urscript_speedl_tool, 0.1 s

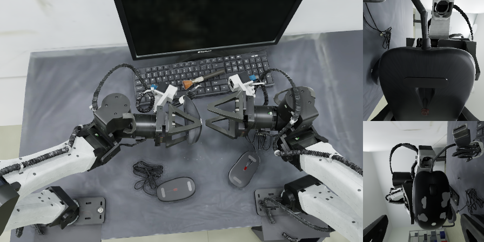R 70 619 214, -100 4 6, 4 100 -5, 93. L 27 632 187, 99 11 -1, 11 -99 8, 62. Camera 821, 0 95 31, 100 0 0

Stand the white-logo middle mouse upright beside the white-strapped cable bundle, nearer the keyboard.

speedl(in_tool([0.000, 0.000, 0.000, 0.02, 0.03, 0.02]), a=5) # right
rq_move(0) # right
speedl(in_tool([0.001, 0.007, 0.001, 0.00, 0.00, 0.00]), a=5) # left
rq_move(123) # left
